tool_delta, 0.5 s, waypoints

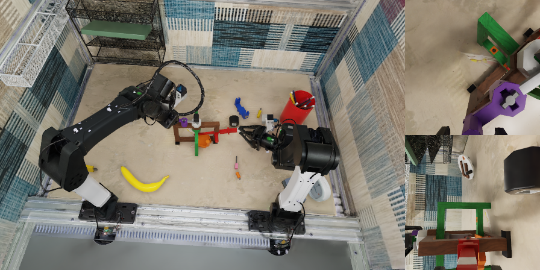R 179 861 509, -83 17 53, 20 98 -1, 33. L -95 769 506, 31 89 34, 74 -1 -67, 33. Camera 946, 2 87 49, 100 -2 0

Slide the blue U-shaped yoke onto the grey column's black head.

R497500476501498500501 L506499465500503501501
